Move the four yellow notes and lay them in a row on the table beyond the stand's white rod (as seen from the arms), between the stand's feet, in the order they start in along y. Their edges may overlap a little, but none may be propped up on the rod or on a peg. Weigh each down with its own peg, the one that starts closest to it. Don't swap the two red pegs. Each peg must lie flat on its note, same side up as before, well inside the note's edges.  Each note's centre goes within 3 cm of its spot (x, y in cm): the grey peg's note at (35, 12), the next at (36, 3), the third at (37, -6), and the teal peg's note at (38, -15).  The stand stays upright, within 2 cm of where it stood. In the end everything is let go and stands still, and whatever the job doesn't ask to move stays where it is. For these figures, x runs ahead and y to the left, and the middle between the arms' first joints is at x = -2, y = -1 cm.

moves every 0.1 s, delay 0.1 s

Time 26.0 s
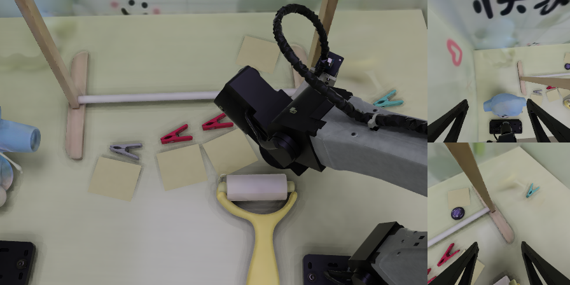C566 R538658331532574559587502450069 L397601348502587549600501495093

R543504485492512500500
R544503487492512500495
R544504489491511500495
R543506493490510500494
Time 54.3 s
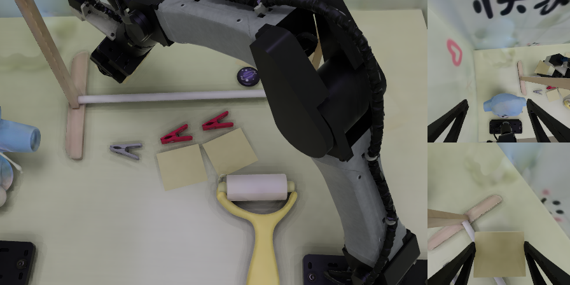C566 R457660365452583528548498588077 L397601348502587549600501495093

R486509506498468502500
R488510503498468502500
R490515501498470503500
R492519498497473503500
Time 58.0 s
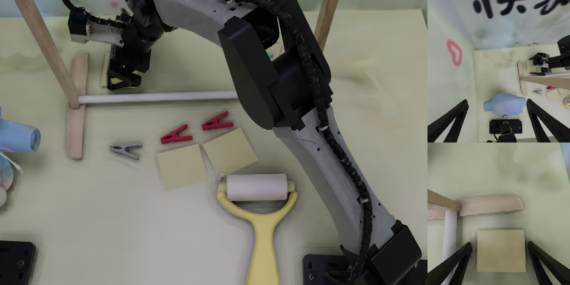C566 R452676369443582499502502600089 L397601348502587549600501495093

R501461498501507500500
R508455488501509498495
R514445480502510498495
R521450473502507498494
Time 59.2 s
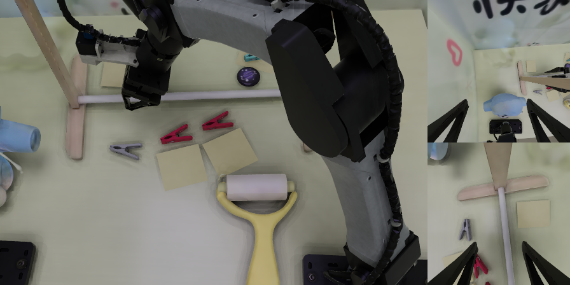C566 R465663346453588498505505600070 L397601348502587549600501495093

R487492460504503500494
R488495466504506500494
R491494478504507501494
R493498488504508502494
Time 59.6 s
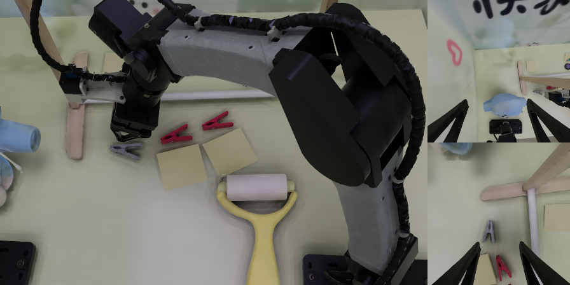C566 R463665331457590498503504600062 L397601348502587549600501495093

R494500494504508503494
R495503495504507502494
R494501496504506502500
R493498496503505503500
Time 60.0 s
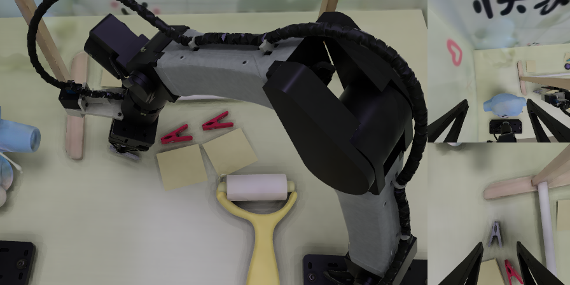C566 R462669328459591501508503600053 L397601348502587549600501495093

R493498497503504503500
R496500497503504502500
R496501496503503502500
R496502495502503502500
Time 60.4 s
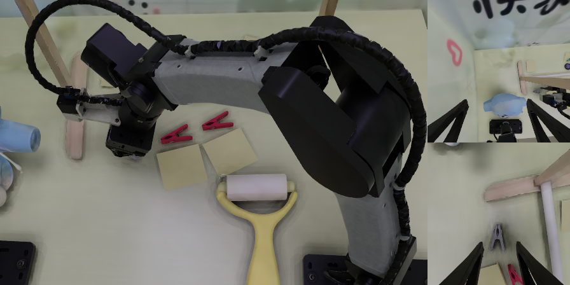C566 R461671327458591503510502599053 L397601348502587549600501495093

R496501495502503502500
R496499497502503502500
R497498498502503502500
R497496499502502502500
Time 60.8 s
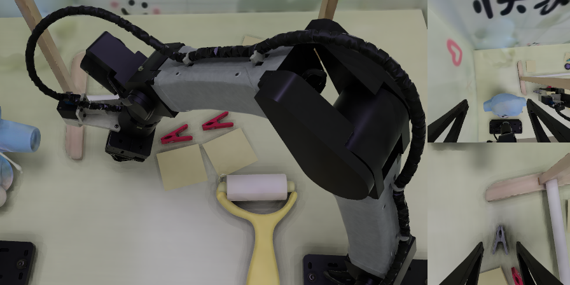C566 R461672326458591503511502599053 L397601348502587549600501495093

R498497499
R498496499
R498496499
R498496499
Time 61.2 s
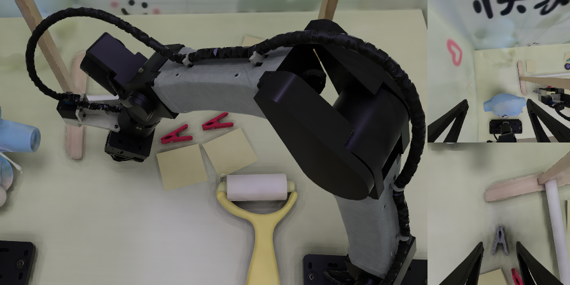C566 R461672326458591504512501599053 L397601348502587549600501495093

R498495499
R498494500
R499494501
R499494501
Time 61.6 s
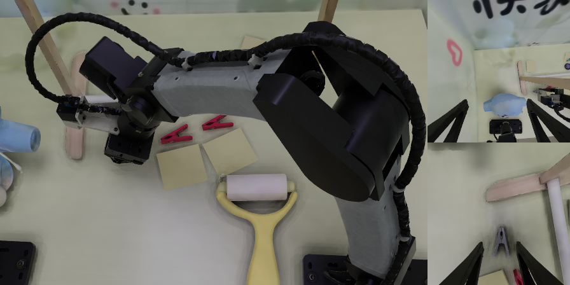C566 R461672325458590505513501599053 L397601348502587549600501495093

R500496501
R500499500
hold
hold
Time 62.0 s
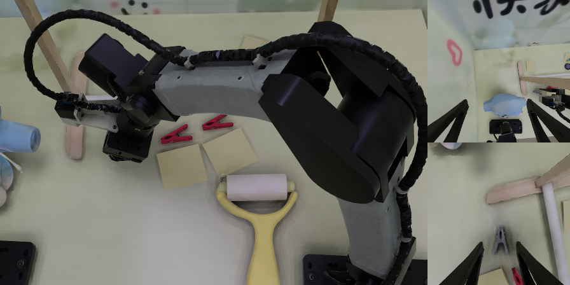C566 R460671326456590506513500599053 L397601348502587549600501495093

R501507501500501499500
R501511502
R501514502500503499500
R500516502499503499500
R500515502
R500516501
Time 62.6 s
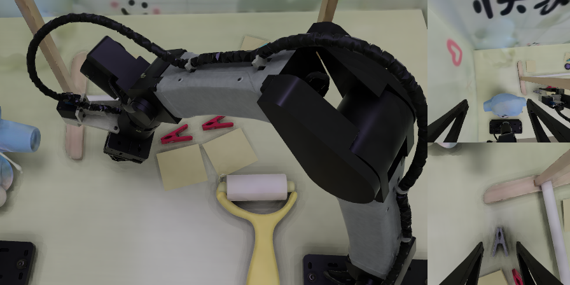C566 R460671326456589507515499599053 L397601348502587549600501495093

R501520500
R502523500498501497500
R502523500498501497500
R502522499498500497500
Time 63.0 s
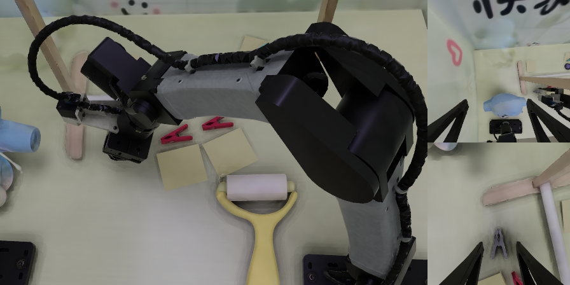C566 R460672327455589508516499599053 L397601348502587549600501495093

R503519499498500497500
R503517499498500497500
R503517499498500497500
R503517499498500497500
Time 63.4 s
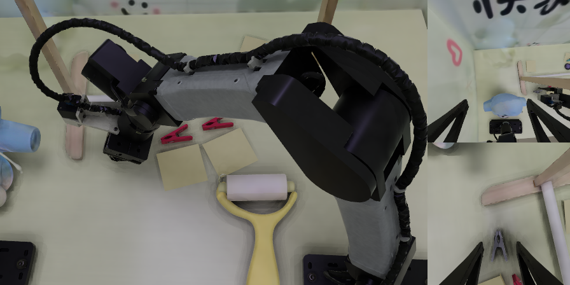C566 R459674327455589508516499599053 L397601348502587549600501495093

R503515499498500497500
R503509499
R501503500
hold
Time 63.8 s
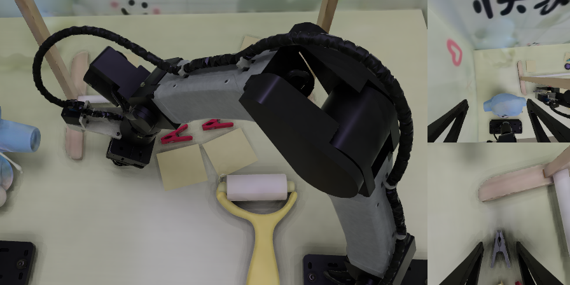C566 R460678326457590506516500599053 L397601348502587549600501495093

hold
R500500500500500500472
R500500500500500500472
R500500500500500500486
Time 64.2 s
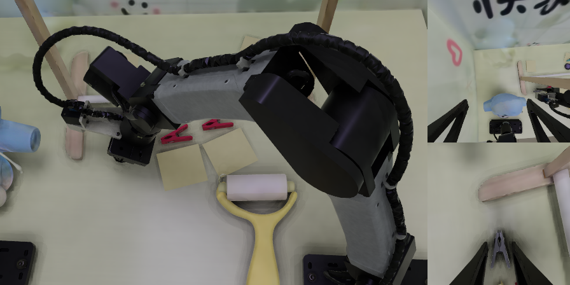C566 R460678326457590507516500599033 L397601348502587549600501495093

hold
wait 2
R500500500500500500492
R500499500500500500492
R500499500500500500488
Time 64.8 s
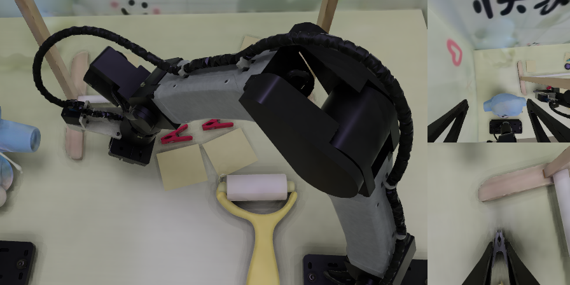C566 R460678326457590507516500599021 L397601348502587549600501495093

R500499500500500500491
R500490500500500500494
R500481500500500500494
R502465504500507498494
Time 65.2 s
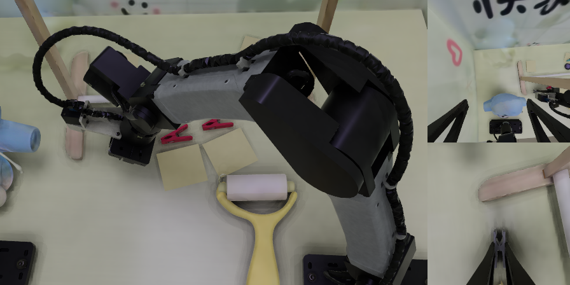C566 R460677326457590506516500599016 L397601348502587549600501495093

R503449510500514497504
R507444523501518498500
R513446531501519500500
R520456534500519499500
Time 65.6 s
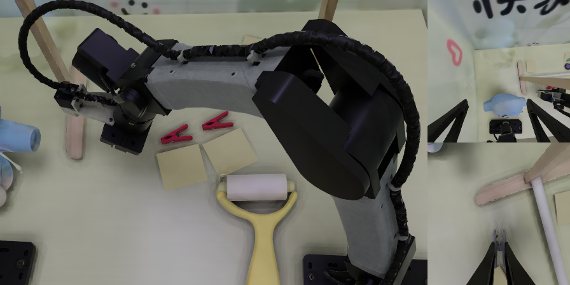C566 R460669330461592510526500597016 L397601348502587549600501495093

R520471526500515498500
R513478529500515499500
R506482533501515501500
R501484543501517502500
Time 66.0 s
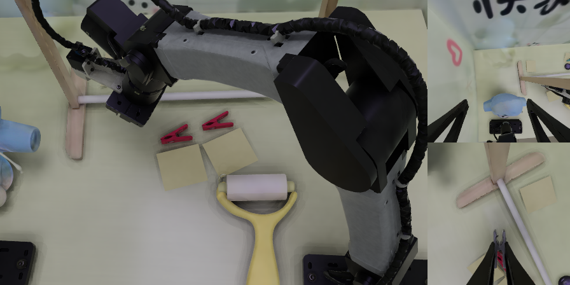C566 R465662339465592516541500591016 L397601348502587549600501495093

R497491549501519502500
R494498548500521500500
R494499534500517500500
R490497530500517500500
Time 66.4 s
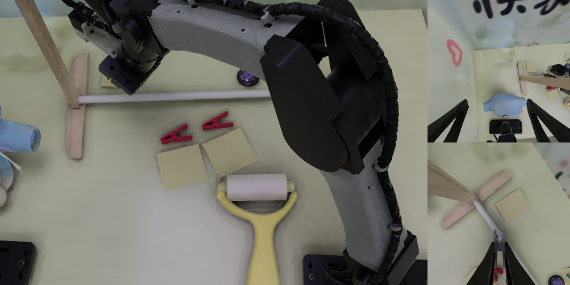C566 R462660354466591523556500583016 L397601348502587549600501495093

R489495531501519501500
R485498536502522501500
R486503536501524500500
R490514530500523499500
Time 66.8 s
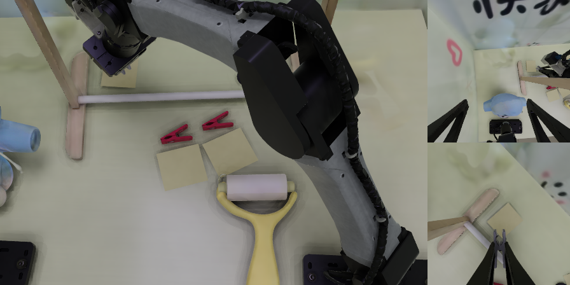C566 R456660363468590530569500573016 L397601348502587549600501495093

R494519523500521499500
R498520516499518499500
R500517511500513499500
R500512508501508500500
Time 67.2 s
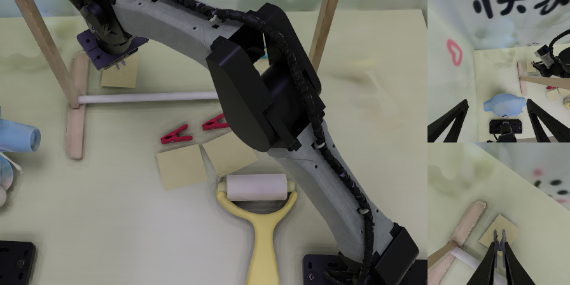C566 R454668370476591534581500559016 L397601348502587549600501495093

R501508505502505500500
R499508504502503501500
R500509503502502500500
R499508503
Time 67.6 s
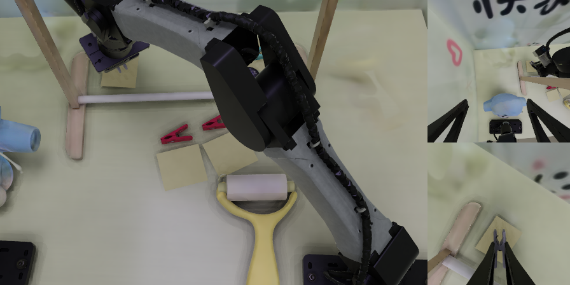C566 R454671371477591535583500555016 L397601348502587549600501495093

R499507504
R499508504
R499509503
R499507503
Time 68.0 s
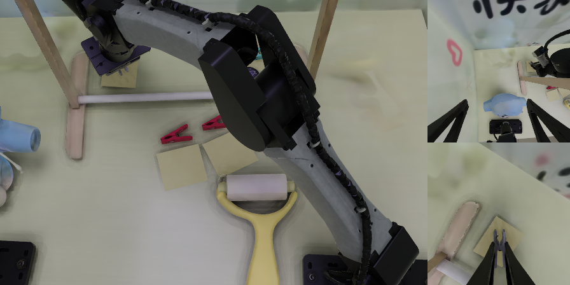C566 R454673371477591535583500555016 L397601348502587549600501495093

R499505503
R500504503
R500504502
R500504502
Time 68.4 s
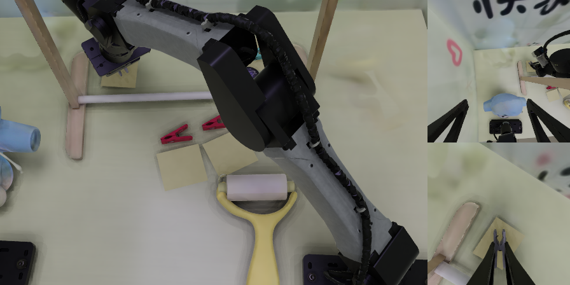C566 R454674371477590536583500555016 L397601348502587549600501495093

R501504502
R501504501
R500502501
hold
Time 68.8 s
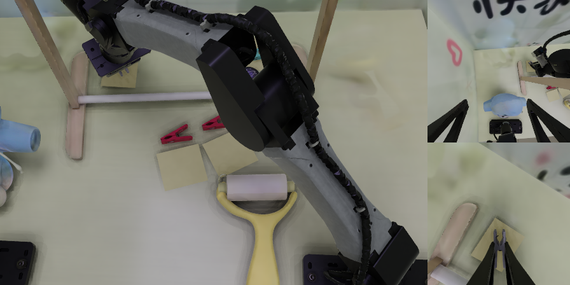C566 R454675372477590536584499555016 L397601348502587549600501495093

hold
R499498500
R498497500
R498497500
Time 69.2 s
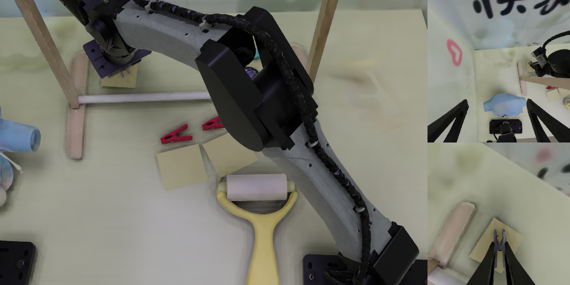C566 R454675372478590536584499554016 L397601348502587549600501495093

R499497500
R499497500
R499497501
R499497501
R499498500
R499498501
R499498501
R499498500
R499498501
R499498501
R499498501
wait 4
R500500500500500500530
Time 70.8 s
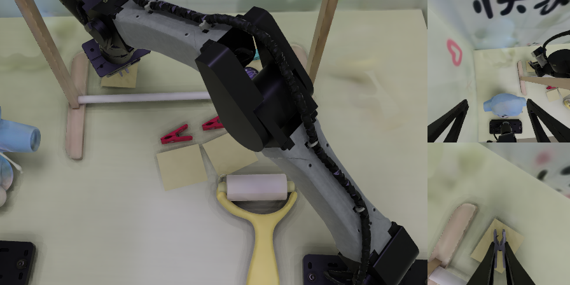C566 R454675372478590537584499554016 L397601348502587549600501495093

R500500500500500500530
R501500499500500500518
hold
hold
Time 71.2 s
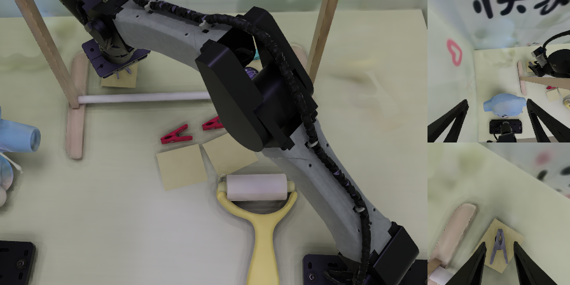C566 R454675372478590537584499554045 L397601348502587549600501495093

hold
R500491499
R501483499
R504468497
R506455495501499501500
R514454485501499501508
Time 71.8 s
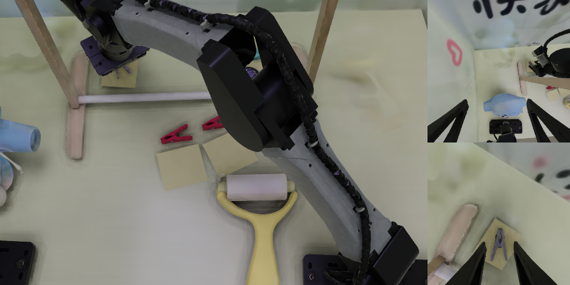C566 R454673372478591536584498554045 L397601348502587549600501495093

R520452478501500501508
R522461467500501501512
R519473461500502501508
R512486471
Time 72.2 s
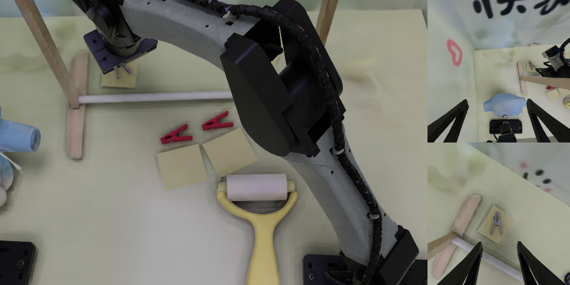C566 R461662363478591536584499554060 L397601348502587549600501495093

R511491471499504500508
R512491471499506500508
R517491466498508499500
R519487463498508500508
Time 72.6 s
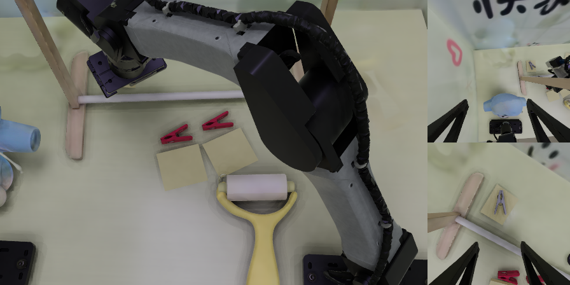C566 R464663354482593533585498552067 L397601348502587549600501495093

R521486463498509500508
R527488462497510499505
R521490474499509499500
R524492473498509499508
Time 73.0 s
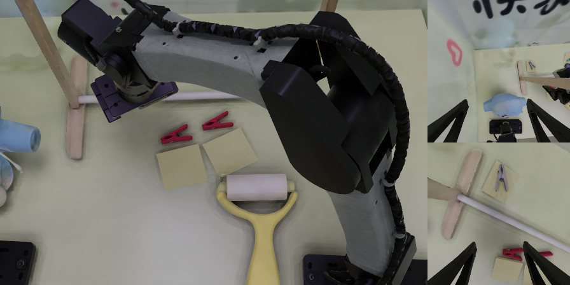C566 R469661341484594531588499547075 L397601348502587549600501495093

R527494470498510498508
R532495464497511498500
R525492472498509499500
R525497473499509499500
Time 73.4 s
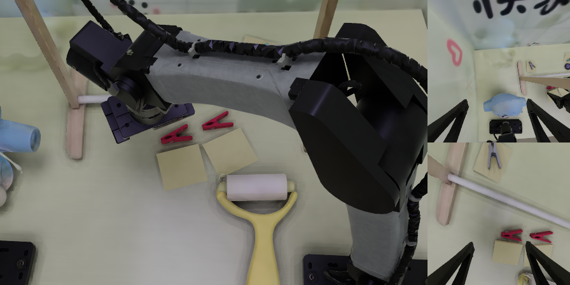C566 R475661332488595529591499540082 L397601348502587549600501495093

R527504475499510499500
R529509472498509498500
R520504482499507499500
R512504490501506501500
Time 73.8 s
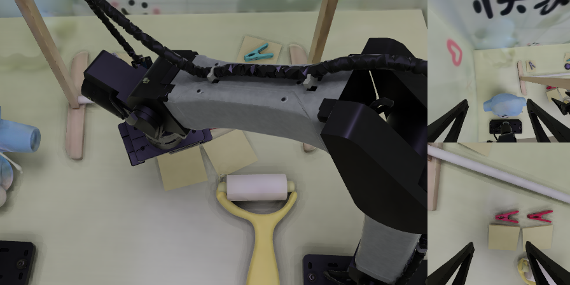C566 R483664322493596527594498534082 L397601348502587549600501495093

R509507495502506501500
R510511494502505500500
R508509495502504500500
R506506497502504501500
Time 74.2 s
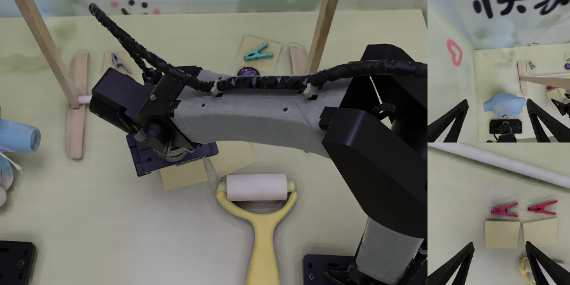C566 R485668320493596527595498530082 L397601348502587549600501495093

R506505498502503501500
R507505498502503500500
R507505498
R507504498
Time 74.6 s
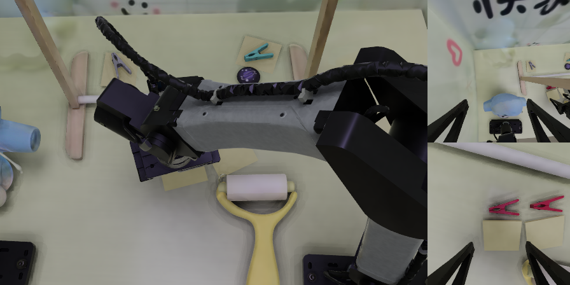C566 R485671319493596527596499528082 L397601348502587549600501495093

R507503498
R507502499
R506500499
R506499500
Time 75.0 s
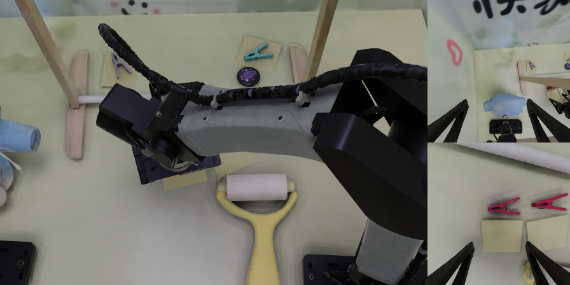C566 R485672319492596528596500527082 L397601348502587549600501495093

R507499499
R508499499
R508499499
R507498499
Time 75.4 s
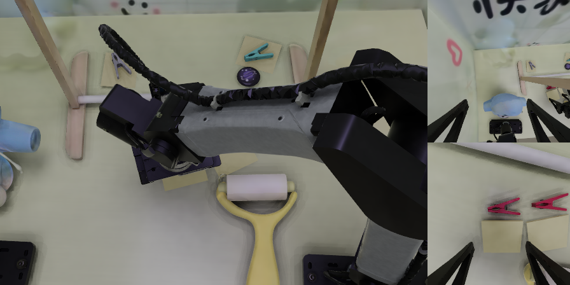C566 R486672319493596528596499527082 L397601348502587549600501495093

R504497500
R503497500
R502498499
R502500499
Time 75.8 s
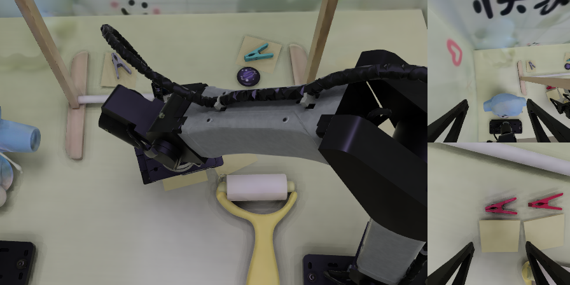C566 R487672319493595529596499527082 L397601348502587549600501495093

hold
hold
hold
hold
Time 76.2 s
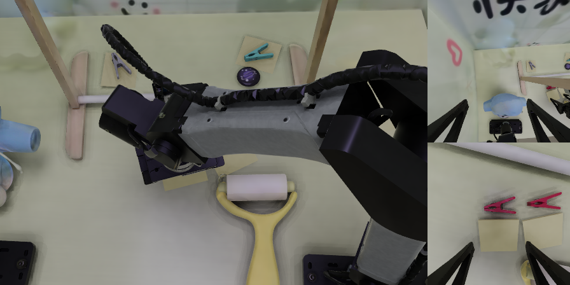C566 R487672319494595529596498526082 L397601348502587549600501495093

hold
R500503499499501500500
R501506497
R501508496
R501510496
R498509497
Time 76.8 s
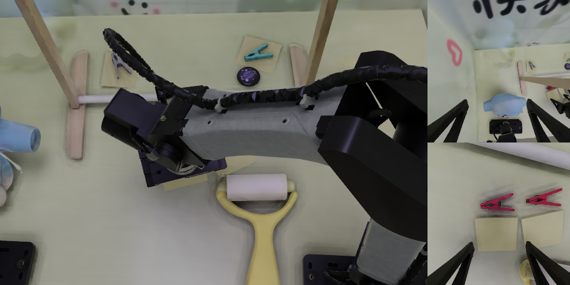C566 R488673318495596528597497526082 L397601348502587549600501495093

R497509498501501502500
R497508499
R496508500
R495508502
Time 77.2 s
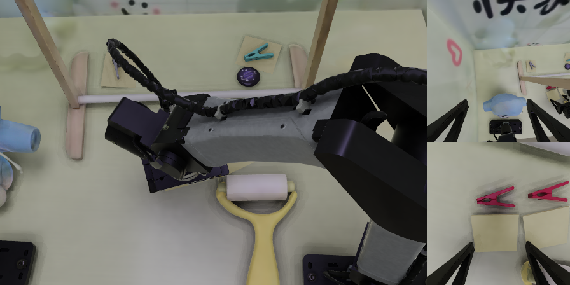C566 R489675316495596528597497525082 L397601348502587549600501495093

R495509502
R497510502
R498511501
R498511501
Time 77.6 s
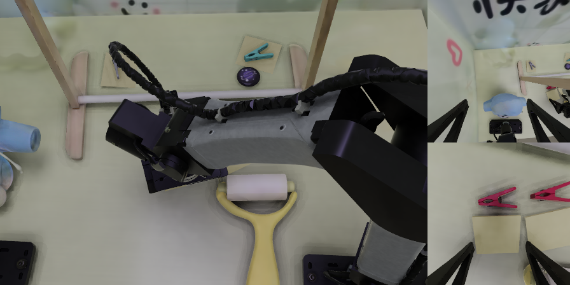C566 R488676316494595529597499525082 L397601348502587549600501495093

R498511501
R498511501
R499512501
R500512501
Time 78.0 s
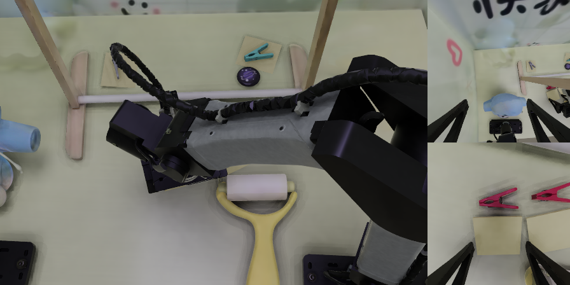C566 R488676317493595530597500525082 L397601348502587549600501495093

R500513500
R500513500
R500513500
R500513501
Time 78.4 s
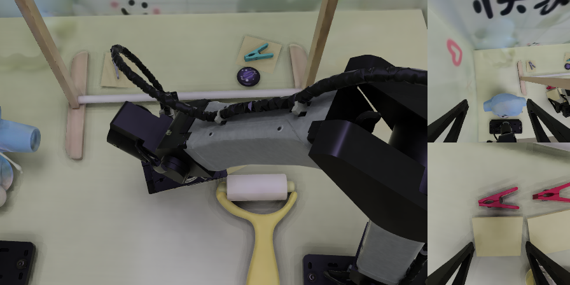C566 R488677317493595530597500525082 L397601348502587549600501495093

R500513501
R499514501
R500514500
R500514500
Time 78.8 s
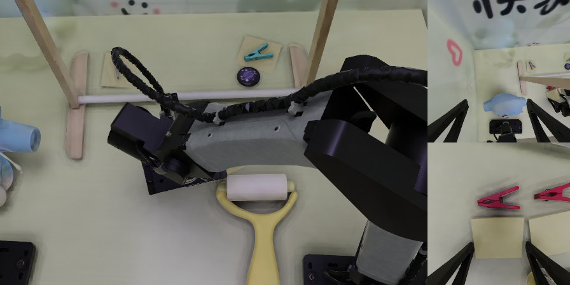C566 R488678317493595530597500525082 L397601348502587549600501495093

R500514500
R500500500500500500500
hold
hold
hold
hold
R500500500
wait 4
R499500500500500500495
R499500500500500500495
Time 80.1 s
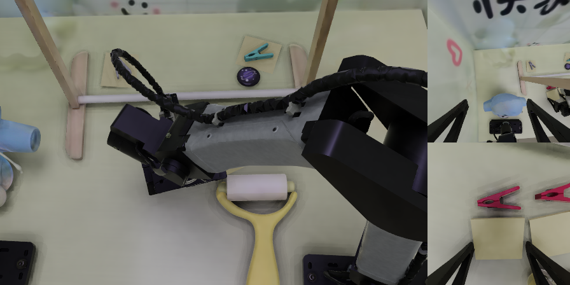C566 R488678317493595530597500525082 L397601348502587549600501495093

R499500500500500500494
R499500500500500500494
R499500500500500500494
R499500500500500500494
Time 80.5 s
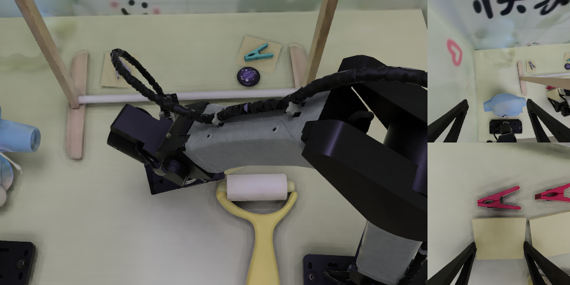C566 R488678317493595530597500525075 L397601348502587549600501495093

R499500500500500500495
R499500500500500500495
R499500500500500500507
hold
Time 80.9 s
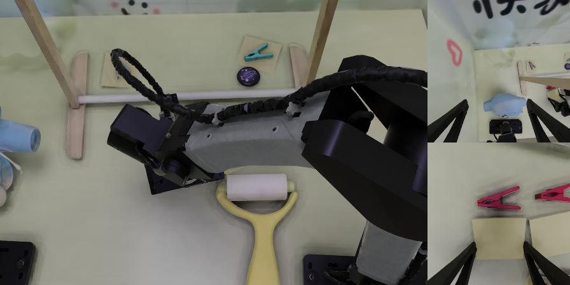C566 R488678317493595530597500525075 L397601348502587549600501495093

hold
hold
R499490500
R499480501
R498468503501493500500
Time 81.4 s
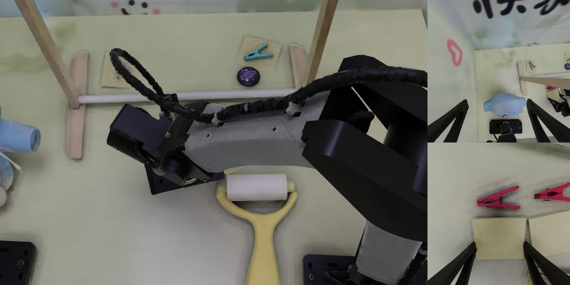C566 R488678316494595530597499525075 L397601348502587549600501495093

R498460506501486501500
R499459511500480500500
R499464515499477499500
R500473520499477498500
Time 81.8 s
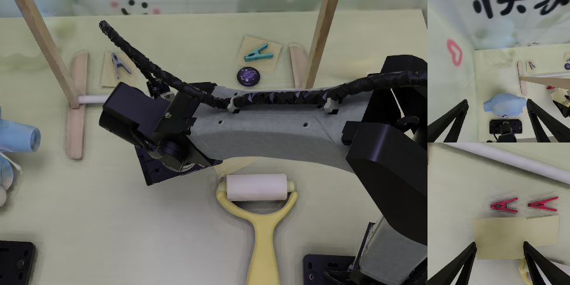C566 R486666319489595530594500535075 L397601348502587549600501495093

R500480521499476498500
R498486523499475499500
R496490527499475499500
R494496529499475499500
